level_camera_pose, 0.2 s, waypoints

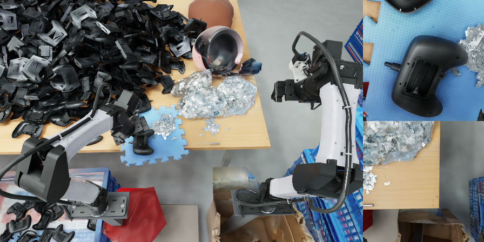R 365 575 478, -2 89 46, 100 2 1, 92. L -178 783 444, 11 96 25, 89 -21 41, 92. Camera 886, 1 84 55, 100 -1 0
R591644370498589546600502501092 L456696361511596525589479541092

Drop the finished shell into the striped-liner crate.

L458698360513596523587478544092
